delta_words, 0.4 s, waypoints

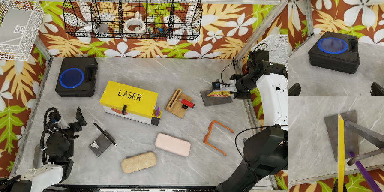R 402 673 366, 1 98 22, 4 -22 97, 4. L -323 698 276, -20 14 97, 97 -9 21, 93. Camera 834, 1 89 46, 100 -1 0

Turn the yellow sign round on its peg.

R down 2 away 2 tipleft 1 close 4 L right 0
